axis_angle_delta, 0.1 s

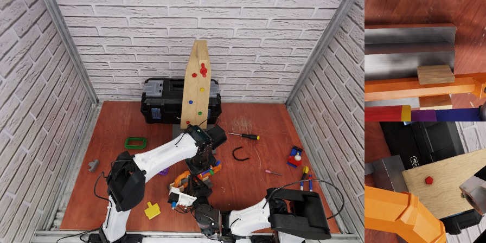R 205 19 142, 96 27 -9, 18 -33 93, 23. L 248 -20 129, 6 -12 -99, 46 -88 13, 0. Camera -116 65 887, 63 -1 -78, 1 -100 1

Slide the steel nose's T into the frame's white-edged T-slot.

right position: 0.9 0.5 0.0; rotation: -0.15 -0.01 0.99 1.2; gripper: 1.7
